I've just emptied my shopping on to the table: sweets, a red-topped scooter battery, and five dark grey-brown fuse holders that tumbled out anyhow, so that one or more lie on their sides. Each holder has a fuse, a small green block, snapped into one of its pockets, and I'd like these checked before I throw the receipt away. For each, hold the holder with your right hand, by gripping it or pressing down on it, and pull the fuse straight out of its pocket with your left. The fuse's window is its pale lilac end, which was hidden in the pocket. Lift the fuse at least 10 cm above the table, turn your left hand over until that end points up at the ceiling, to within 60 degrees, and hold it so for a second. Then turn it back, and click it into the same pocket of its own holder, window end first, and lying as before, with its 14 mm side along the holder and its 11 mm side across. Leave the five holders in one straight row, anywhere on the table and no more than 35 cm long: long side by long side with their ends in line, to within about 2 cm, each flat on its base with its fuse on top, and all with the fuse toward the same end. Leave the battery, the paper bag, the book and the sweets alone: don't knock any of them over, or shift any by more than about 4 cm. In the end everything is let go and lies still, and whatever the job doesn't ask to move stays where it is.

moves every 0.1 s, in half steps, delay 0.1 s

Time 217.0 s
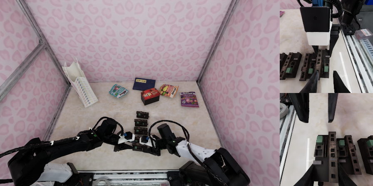C549 R502704319422562503504499600042 L489693321582557493492499400031

R500496503
R500496503
R499496501
R499496501
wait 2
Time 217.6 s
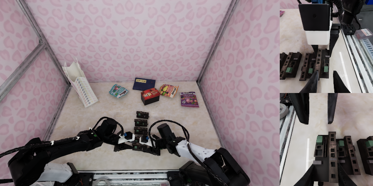C549 R502703319421562504504498600042 L489693321582557493492499400031

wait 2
R499502504503500503490 L503498500501502496500
R497506508506500503490 L507496502504504493500
R496516507506500503490 L513502502506506492500
R497528506 L516512502506506489500
R501536499 L517526497504508490500
R504540493 L516534493504510490500
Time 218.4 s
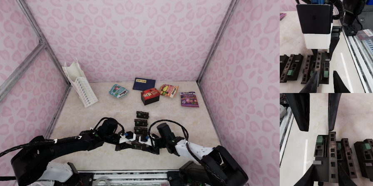C549 R500704321419558506503494600041 L492695323583555494491503400031

R510544487496502496490 L512544486502510493500
R516548485492502491490 L507548485502510493500
R524558476486504486490 L504544485500510494500
R532570469481506480490 L502540484499510496500
